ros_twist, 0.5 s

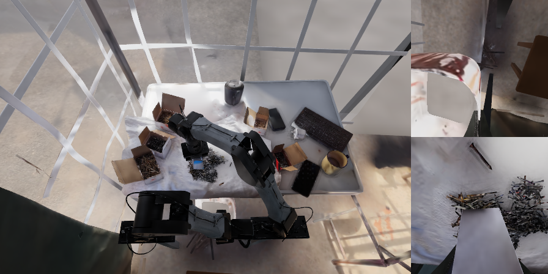R 278 60 61, -5 -4 -100, 21 -98 3, 43. L 14 -43 -38, 18 -10 -98, -98 -9 -17, 2. Camera -105 26 906, 50 -1 -87, -3 -100 -1

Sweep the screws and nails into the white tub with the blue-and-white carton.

right_twist: {linear: {x: 0.029, y: -0.145, z: 0.000}, angular: {x: 0.02, y: 0.02, z: 0.65}}
right_gripper: {position: 0.042}
left_twist: {linear: {x: 0.000, y: 0.000, z: 0.000}, angular: {x: 0.00, y: 0.00, z: 0.00}}
left_gripper: {position: 0.000}
